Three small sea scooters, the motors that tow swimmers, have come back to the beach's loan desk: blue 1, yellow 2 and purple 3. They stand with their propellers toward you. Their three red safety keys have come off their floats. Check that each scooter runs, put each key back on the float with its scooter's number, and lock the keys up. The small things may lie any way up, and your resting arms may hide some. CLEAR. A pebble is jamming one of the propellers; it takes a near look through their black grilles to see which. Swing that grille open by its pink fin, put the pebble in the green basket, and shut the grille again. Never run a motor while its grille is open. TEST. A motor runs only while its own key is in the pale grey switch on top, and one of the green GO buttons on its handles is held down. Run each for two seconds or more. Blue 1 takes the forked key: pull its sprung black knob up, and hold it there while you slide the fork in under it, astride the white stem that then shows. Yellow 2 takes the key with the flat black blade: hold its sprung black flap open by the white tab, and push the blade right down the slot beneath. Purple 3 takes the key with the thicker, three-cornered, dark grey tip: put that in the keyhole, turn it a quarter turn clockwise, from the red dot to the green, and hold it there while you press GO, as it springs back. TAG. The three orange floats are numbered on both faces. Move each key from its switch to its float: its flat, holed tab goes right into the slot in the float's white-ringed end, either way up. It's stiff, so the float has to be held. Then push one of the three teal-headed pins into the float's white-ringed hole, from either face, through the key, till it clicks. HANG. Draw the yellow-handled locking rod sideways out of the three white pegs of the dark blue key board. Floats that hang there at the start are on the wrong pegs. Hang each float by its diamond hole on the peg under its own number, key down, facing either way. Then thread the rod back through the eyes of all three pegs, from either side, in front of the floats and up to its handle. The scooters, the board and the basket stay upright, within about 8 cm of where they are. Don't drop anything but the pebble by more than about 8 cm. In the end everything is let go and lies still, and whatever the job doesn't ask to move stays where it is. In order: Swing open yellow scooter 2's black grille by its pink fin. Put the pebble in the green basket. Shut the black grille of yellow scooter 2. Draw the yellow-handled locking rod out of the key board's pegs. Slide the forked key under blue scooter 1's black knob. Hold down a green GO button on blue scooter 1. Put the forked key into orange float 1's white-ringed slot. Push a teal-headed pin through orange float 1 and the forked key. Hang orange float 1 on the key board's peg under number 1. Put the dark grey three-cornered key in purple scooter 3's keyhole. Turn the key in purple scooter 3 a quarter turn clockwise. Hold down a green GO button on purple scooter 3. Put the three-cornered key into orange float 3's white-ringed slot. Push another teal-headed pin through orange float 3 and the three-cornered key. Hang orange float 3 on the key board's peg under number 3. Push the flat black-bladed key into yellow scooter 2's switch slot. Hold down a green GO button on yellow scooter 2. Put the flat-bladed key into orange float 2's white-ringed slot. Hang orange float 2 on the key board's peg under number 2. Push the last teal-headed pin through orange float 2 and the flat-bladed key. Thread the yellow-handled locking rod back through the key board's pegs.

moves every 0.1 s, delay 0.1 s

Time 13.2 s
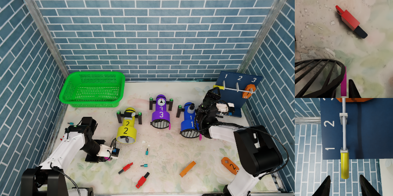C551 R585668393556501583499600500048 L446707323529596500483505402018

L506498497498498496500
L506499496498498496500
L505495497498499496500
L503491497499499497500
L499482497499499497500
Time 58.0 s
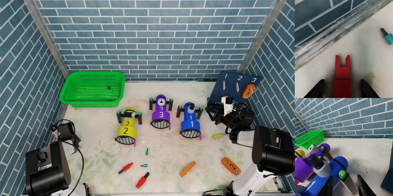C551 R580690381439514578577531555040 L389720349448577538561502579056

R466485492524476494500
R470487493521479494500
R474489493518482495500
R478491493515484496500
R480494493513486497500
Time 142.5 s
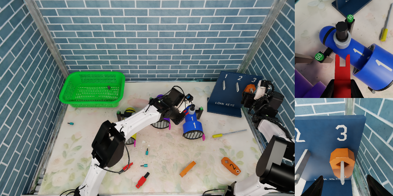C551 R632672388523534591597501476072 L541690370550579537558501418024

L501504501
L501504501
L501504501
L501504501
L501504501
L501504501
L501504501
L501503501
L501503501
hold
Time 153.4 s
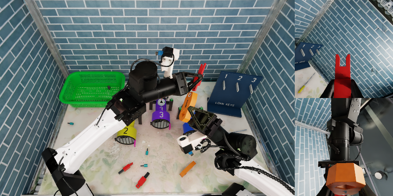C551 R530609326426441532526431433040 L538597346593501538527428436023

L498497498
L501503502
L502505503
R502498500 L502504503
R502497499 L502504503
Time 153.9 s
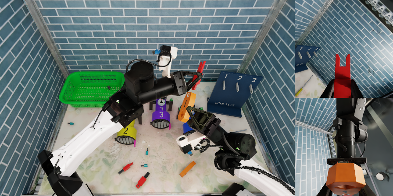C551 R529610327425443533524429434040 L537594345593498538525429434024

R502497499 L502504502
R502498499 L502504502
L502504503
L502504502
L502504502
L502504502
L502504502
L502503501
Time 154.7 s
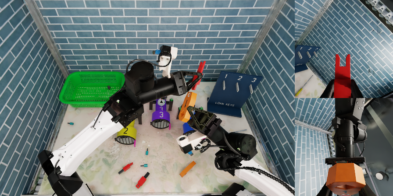C551 R530609326425442533525430433040 L537594345593498538525429435024

hold
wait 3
L499501498
L498502496
L498502496
L498498495
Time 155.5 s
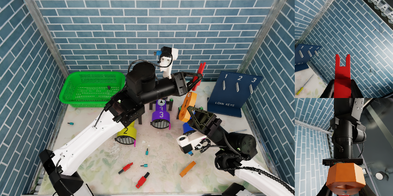C551 R530609326425442533525430433040 L538597346593500538526428436024

L496492494
L496491494
L496491494
L496491494
L496491494
L496491495
L496492496
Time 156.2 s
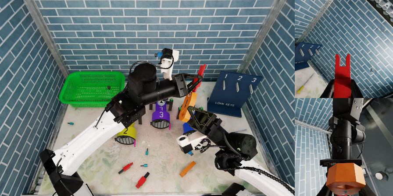C551 R530609326425442533525430433040 L538597345593501538527428436024

L497494497
L499497499
hold
L501502501
L501502501
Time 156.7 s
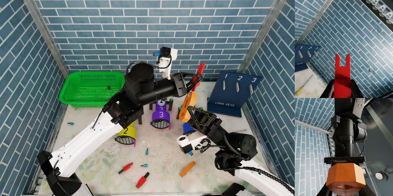C551 R530609326425442533525430433040 L537595344593498538525429435024

L501502501
L501502501
L501502501
L501502501
L501502501
hold
hold
L501502499
L500503498499501501490
L500502498
L500500498
L500500498
L500500498
L500500498
L500500498
L499500498
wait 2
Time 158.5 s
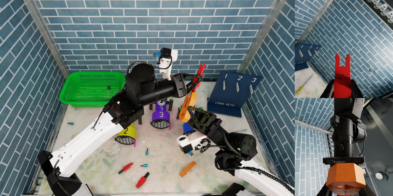C551 R530609326425442533525430433040 L537596344593500538526428435024

L499499499
L499498499
L499497499
L499497499
L499497499
L499496499
L499496499
L499496499
L500498499
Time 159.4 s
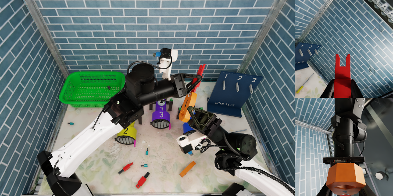C551 R530609326425442533525430433040 L537596344593500538526428435024

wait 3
L500500499
L500500498
L499500497
L499501497
L498502497
L498504498
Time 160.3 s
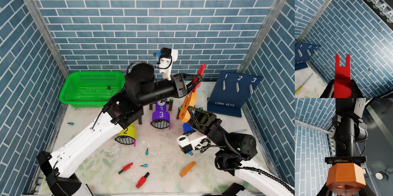C551 R530609326425442533525430433040 L537595343593499537525428435024

L499506499
L500509501
L501509501
L501508501
L502508502
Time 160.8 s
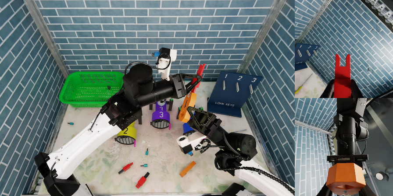C551 R530609326425443533525430433040 L536594342593499537525428435024

L502508501
L502508501
L502507501
R501498500 L502507501
R501498500 L502507501
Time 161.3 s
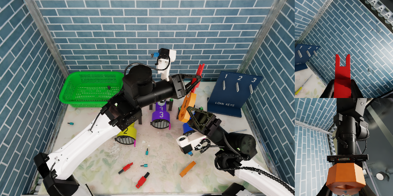C551 R530610326425443533525429434040 L536594342593498538525429435024

R501498500 L502507501
R501498500 L502506500
R501498500 L502505500
R501498500 L502505500
R501498500 L502505500
R501498500 L502505500
R501498500 L502505500
R501498500 L502505500
R501498499 L502505500
R500498499 L502505500
R500498499 L502504500
R501498500 L501504500
R501498500 L501504500
R501498500 L501504500
R501498500 L501503500
R501498500 L501503500
R500500498 L498496502501499499490
R499501497 L496491503502498498490
R499503496500500500490 L494487503503497496490
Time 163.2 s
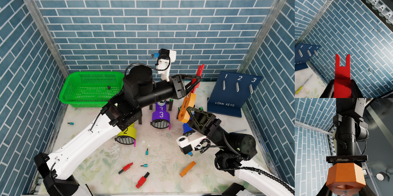C551 R529610326424443532525429434040 L536595343592499538526428435024

R500503498 L494484503504497496490
R498506496 L494481503505497494490
R496507493 L494482503505498494490
R496506493500498497490 L495484503505498495490
R495506493500498497490 L496487503504498496490
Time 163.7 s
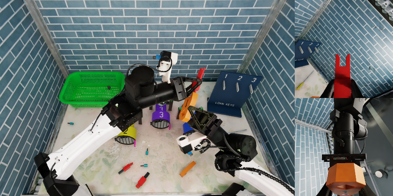C551 R530609326427441534526430434040 L537597342593502537527428436024

R495506493501498497490 L496487503504498496490
R495505493501498497490 L496489503504498497490
R495505493501497496490 L496492502503498497490
R495505492501497496490 L496492502503498497490
R495505492501497496490 L495493502503498497490
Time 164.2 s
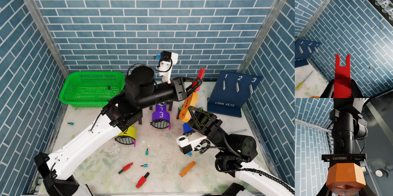C551 R530608326427441535526429434040 L537597341593502537527428436024

R495505493501497496490 L496492502504498497490
R495504493502497497490 L496491502504498497490
R495504492502497497490 L496490503504498496490
R496504493502497497490 L496490503504498496490
R496504493502497497490 L497490503504498497490
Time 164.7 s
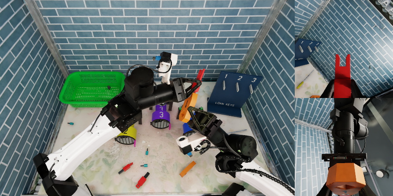C551 R530609326427442535525429434040 L536598341593502536527428436024

R496504494501497498490 L497490504503497497490
R497503496501498498490 L497491504503498497490
R497503497 L497491504503497497490
R497503497 L497492504502498497490
R497503498 L498493503502498498490
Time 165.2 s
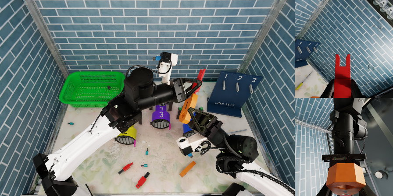C551 R530609324426442534525430433040 L536597340593500536525429435024

R497503500 L498495503
R498503501 L499497502
R498503501 L499498501
R500502504 L499498500
R502502508497503501490 L500498498
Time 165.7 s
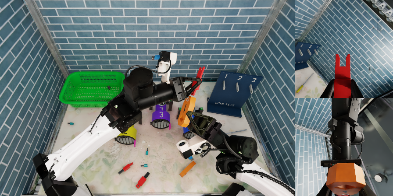C551 R528609322423442529527431433040 L536596341592499538526429434023

R503502509497503501490 L500498498
R503502508497503501490 L500498498
R502502508497503501490 L500498498
R501502506497502501490 L500498498
R501501505 L500498498
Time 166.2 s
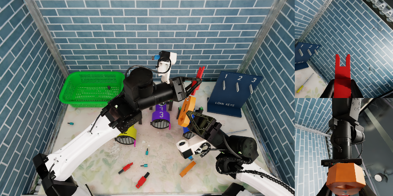C551 R529609322424442530526431433040 L536596341592499538526429435023

R500502504 L500498499
R499502503 L500498499
R499502502 L500498499
L500498499
L500498499
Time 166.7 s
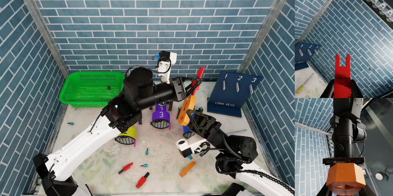C551 R529609323425442532526430434040 L536596341592499538526429435023

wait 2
R501501500
R502502500
R501502499
R501500498
R501498497
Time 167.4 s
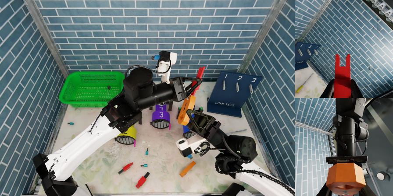C551 R529611324425443533525428435040 L536596341593499538526429434024

R500498496
R500498496
R500498496
R500498496
R500498497
R500499498
hold
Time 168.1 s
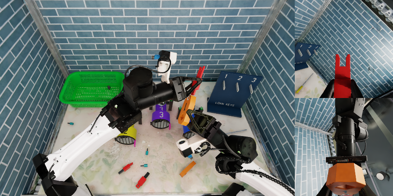C551 R529610324425443533526429434040 L536596341593499538526429434024

hold
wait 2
R499501499 L500501499
R498502497500499499490 L499501497
R498502498 L500501497
R499501498 L499501498
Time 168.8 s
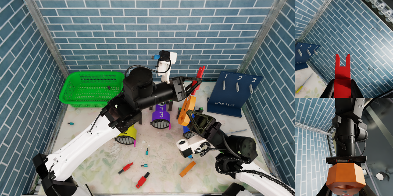C551 R529611324425443532526429434040 L536596341593499538526429434024

R499501498 L498501499
L498501499
L499501499
L498501499
L498501499
L498501499
L499501499
L498500499
L498498498
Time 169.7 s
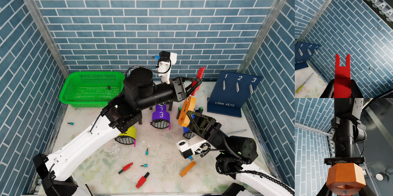C551 R529611323424443532526429434040 L536596341593499538526429435024

L498498498
L499498499
hold
hold
hold
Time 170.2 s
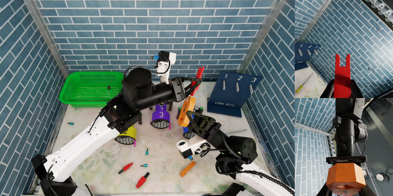C551 R529611323424443532525429434040 L535596341593499538526429434024

R500498500
R500496499
R500496499
R500496499
R501496500
R501495500
R501495500
